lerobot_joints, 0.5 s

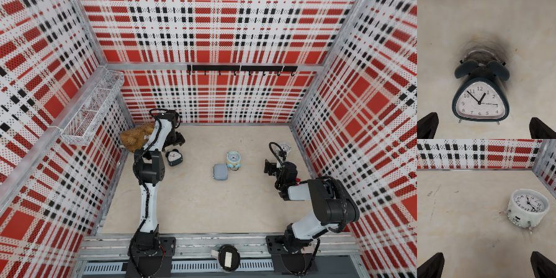R joints -1 92 21 50 4 -1, 391 -320 79, 93 -8 -36, -7 -100 4, 92. L joints -7 134 130 -81 -4 -36, 470 259 104, 8 5 -100, 49 -87 -1, 91. Camera -123 76 888, 64 -2 -77, -2 -100 2
{"right_j1.pos": -1.0, "right_j2.pos": 92.4, "right_j3.pos": 21.0, "right_j4.pos": 50.0, "right_j5.pos": 3.9, "right_j6.pos": -0.7, "right_grip.pos": 100, "left_j1.pos": -6.6, "left_j2.pos": 133.8, "left_j3.pos": 129.6, "left_j4.pos": -81.0, "left_j5.pos": -3.7, "left_j6.pos": -35.8, "left_grip.pos": 99}

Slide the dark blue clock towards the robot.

{"right_j1.pos": -1.0, "right_j2.pos": 92.4, "right_j3.pos": 21.0, "right_j4.pos": 50.0, "right_j5.pos": 3.9, "right_j6.pos": -0.7, "right_grip.pos": 100, "left_j1.pos": -5.2, "left_j2.pos": 140.2, "left_j3.pos": 137.2, "left_j4.pos": -87.0, "left_j5.pos": -0.1, "left_j6.pos": -33.9, "left_grip.pos": 100}
